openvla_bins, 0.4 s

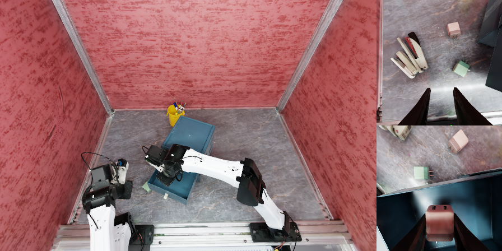R -91 228 798, -20 50 84, 56 -65 52, 41. L -269 261 783, 4 15 99, 100 6 -5, 39. Camera 880, 0 -65 -76

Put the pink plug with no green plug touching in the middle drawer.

126 134 138 128 127 128 0 128 128 128 128 128 128 114
